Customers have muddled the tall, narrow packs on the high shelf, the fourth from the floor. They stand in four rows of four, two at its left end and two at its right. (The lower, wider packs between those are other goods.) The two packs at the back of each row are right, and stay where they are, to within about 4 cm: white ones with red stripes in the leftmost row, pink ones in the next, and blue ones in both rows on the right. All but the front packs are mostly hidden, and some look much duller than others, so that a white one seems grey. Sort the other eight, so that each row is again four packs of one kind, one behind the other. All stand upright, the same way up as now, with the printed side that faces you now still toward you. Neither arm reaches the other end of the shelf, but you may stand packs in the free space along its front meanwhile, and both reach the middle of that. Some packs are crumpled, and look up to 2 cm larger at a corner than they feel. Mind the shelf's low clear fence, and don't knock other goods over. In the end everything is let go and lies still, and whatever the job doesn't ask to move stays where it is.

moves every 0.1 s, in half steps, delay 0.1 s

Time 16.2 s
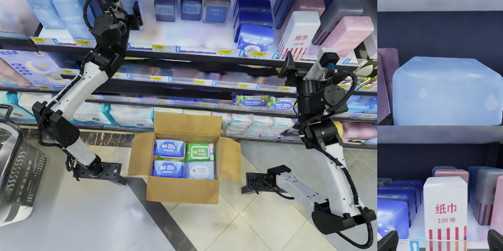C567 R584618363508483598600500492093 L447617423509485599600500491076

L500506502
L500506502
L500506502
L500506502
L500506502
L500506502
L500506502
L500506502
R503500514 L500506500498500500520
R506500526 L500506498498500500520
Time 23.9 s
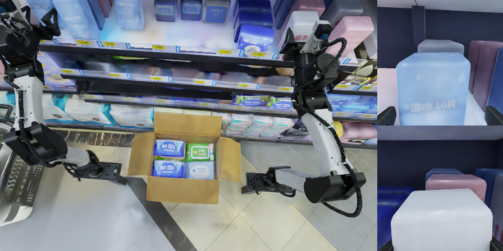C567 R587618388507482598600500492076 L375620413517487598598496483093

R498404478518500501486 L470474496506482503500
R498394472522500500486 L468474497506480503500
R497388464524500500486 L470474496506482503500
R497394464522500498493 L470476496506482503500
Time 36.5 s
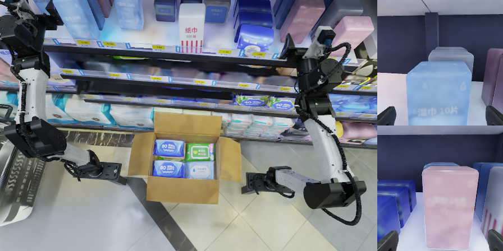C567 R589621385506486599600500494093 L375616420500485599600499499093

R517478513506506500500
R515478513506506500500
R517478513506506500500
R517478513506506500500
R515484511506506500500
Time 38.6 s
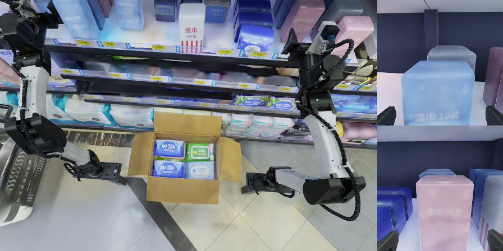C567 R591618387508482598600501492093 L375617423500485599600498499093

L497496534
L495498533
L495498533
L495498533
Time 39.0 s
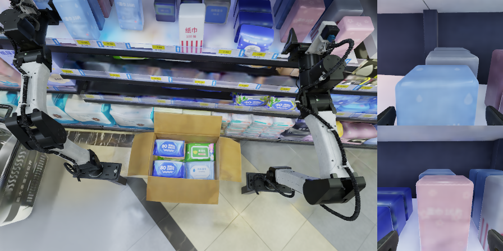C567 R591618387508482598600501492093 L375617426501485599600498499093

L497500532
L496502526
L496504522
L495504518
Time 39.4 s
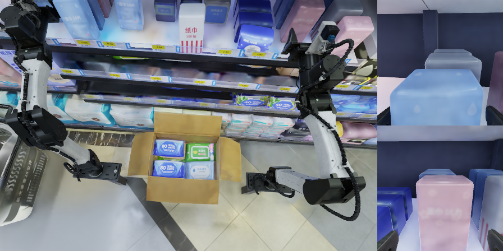C567 R591618387508482598600501492093 L375616429501484599600498499093

L495502516
L497502516
L495502516
L497506514
L499506508
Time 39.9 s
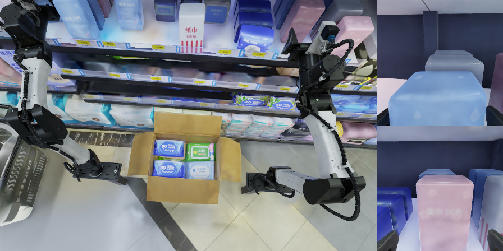C567 R591618387508482598600501492093 L374616430500484599600498499093

L498504504
hold
hold
hold
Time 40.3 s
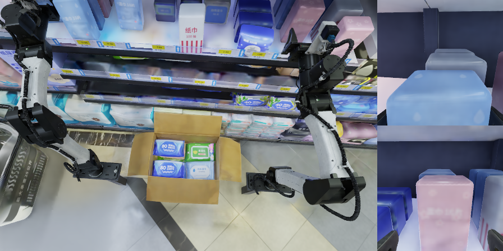C567 R591618387508482598600501492093 L374616431500485599600498499093

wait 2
L500500500498500500493
L500500498498500500493
L500498498500500500486
L500498496500500500486
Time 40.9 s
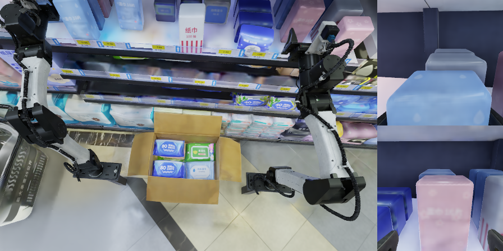C567 R591618387508482598600501492093 L374616431500485599600499500085

L499484488502500500486
L498472480504500500486
L497458462508500499486
L497442444514500501486
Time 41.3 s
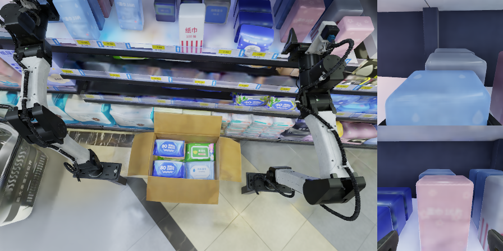C567 R591618387508482598600501492093 L374616431500486599600499500073

L497420416522500500486
L499398388528500500486
L498400396528500500493
L508376377530502502493
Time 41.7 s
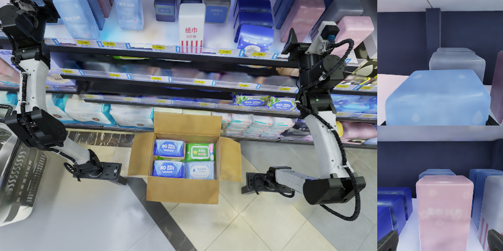C567 R591618387508482598600501492093 L373616428499487599600498501070

L516388398528504504493
L522380382526506504490
L520394400524506504490
L523402390522506502490
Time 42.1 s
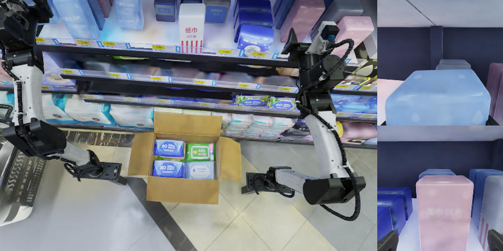C567 R591618387508482598600501492093 L373607417498483598600497502070

L526402377524506504490
L525410390524506504490
L524414398524504504490
L528436395522506504490
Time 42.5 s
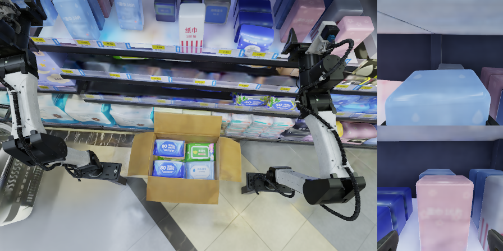C567 R591618387508482598600501492093 L374601408498481598600498502070

L529458389516506503490
L530468377516508501490
L540462370518508503490
L552460369520510504490
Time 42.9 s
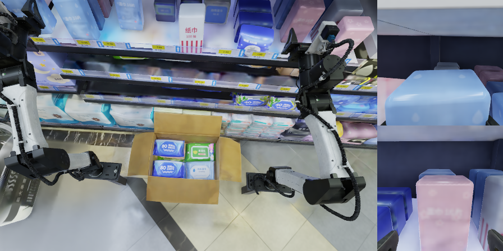C567 R591618387508482598600501492093 L376602399498482598600497502070

L551460389520510504490
L567464414518510503490
L583470437516508503490
L580478453514506501490
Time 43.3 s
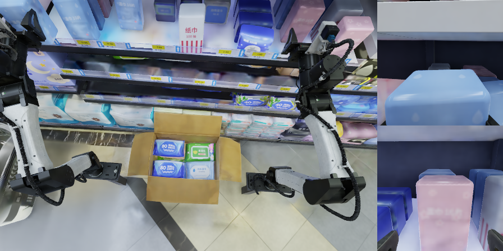C567 R591618387508482598600501492093 L381600385500478598600498499070

L571478456514500503490
L559474455516492503490
L565468455518490501490
L542464454518490501490
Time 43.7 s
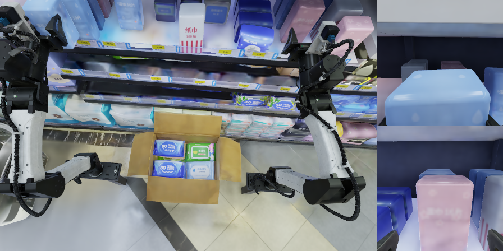C567 R591618387508482598600501492093 L398602384509481598600498491070

L532460455520488498490
L530460455520486496490
L553460456522490496490
L535458459522492494490
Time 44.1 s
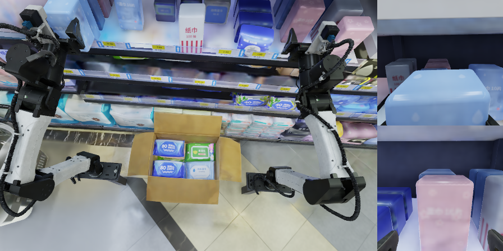C567 R591618387508482598600501492093 L413603381512482598599502489070

L525456468523488492490
L528454474523486490490
L548456474523490488490
L557458489521494488490
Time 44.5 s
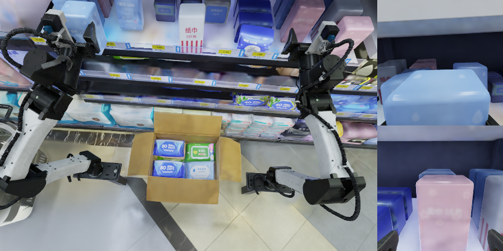C567 R591618387508482598600501492093 L425604379512482598599505489070

L547458506521490486490
L516452505521490484490
L505442516523492482490
L498424524524494478490
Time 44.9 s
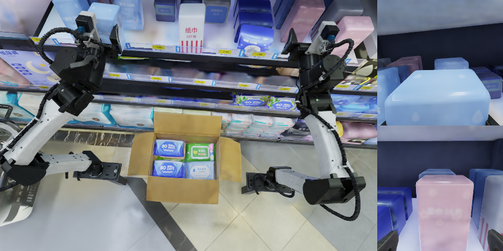C567 R591618387508482598600501492093 L438608384512484598599509490070

L507426540524496480490
L518436551522500480490
L516444553523500482490
L507440534524502480490
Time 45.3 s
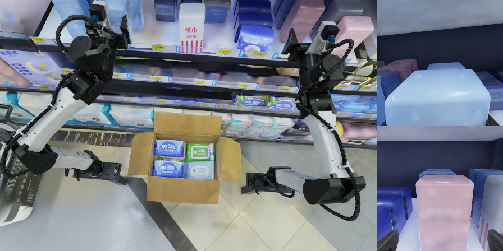C567 R591618387508482598600501492093 L443608392509483598599509492070

L499458518518504480490
L495476508514506481490
L488464497516506481490
L486476495514506481490
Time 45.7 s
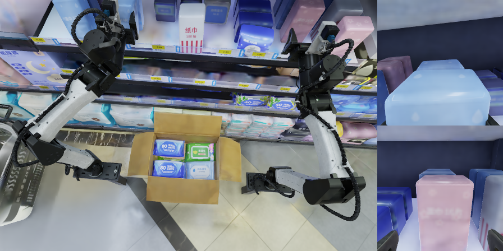C567 R591618387508482598600501492093 L447611401507485599599509494070

L488488497510506481490
L490498497509506483490
L490496497509506483490
L488492495509506485490
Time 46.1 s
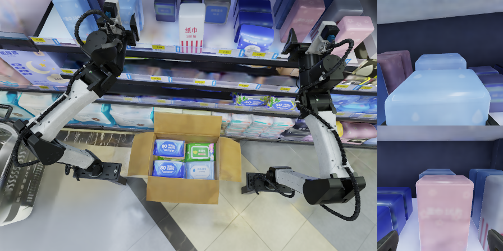C567 R591618387508482598600501492093 L447615402507488599600508494070

L485480493511506483490
L487484491511506485490
L489488491509506487490
L489494493507506489490
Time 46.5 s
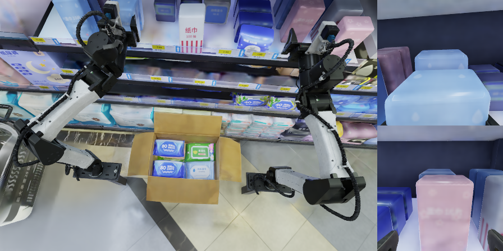C567 R591618387508482598600501492093 L447616403506488599600505494070

L489500493505506492490
L489504493505506492490
L491502493503506494490
L491502493504506496490
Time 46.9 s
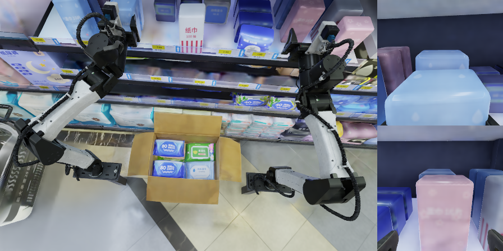C567 R591618387508482598600501492093 L447617403506486599600503494070

L491502491502506496490
L491500491502506496490
L491500491502506498490
L491500491502506498490
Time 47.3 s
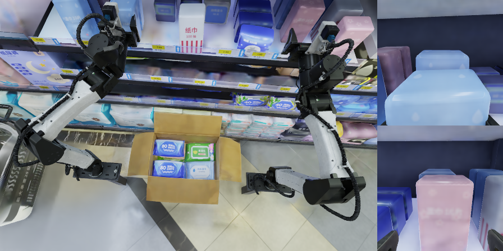C567 R591618387508482598600501492093 L446617403506486599600502494070

L493500493
L496500494
L498500496
hold
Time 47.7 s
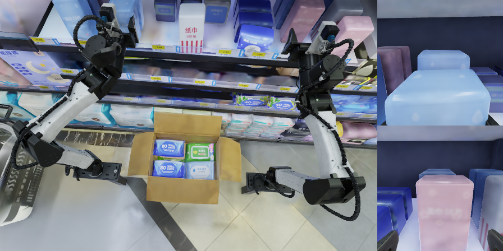C567 R591618387508482598600501492093 L446617402508485599600500492070

hold
hold
hold
L498500498500500500525
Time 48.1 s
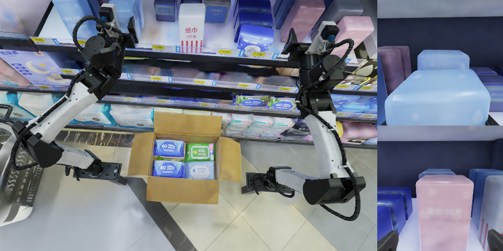C567 R591618387508482598600501492093 L445617402508485598600500491070

L498498496500500500525
L498498496500500500517
L498496496
L495494486
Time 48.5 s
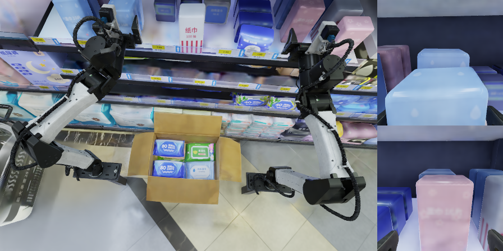C567 R591618387508482598600501492093 L445617402509485599600501491093

L494494478
L493490458
L493486442
L492486424
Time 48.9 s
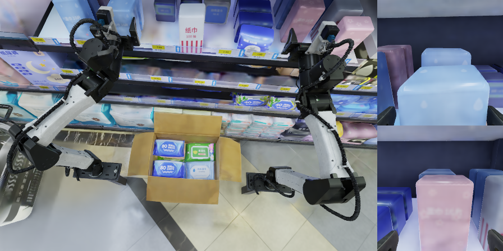C567 R591618387508482598600501492093 L444617398509485598600501491093

L489486417
L517494436500494500500
L547498458498490500500
L575508482496490502500
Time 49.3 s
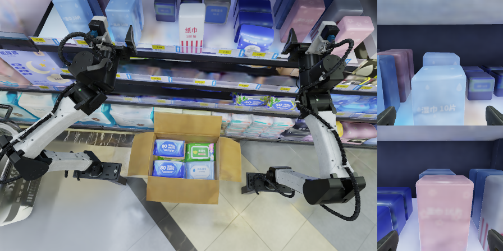C567 R591618387508482598600501492093 L445614385512483598599500488093

L586508495496488500500
L578498500500488496500
L574486496503488492500
L574478492505488490500
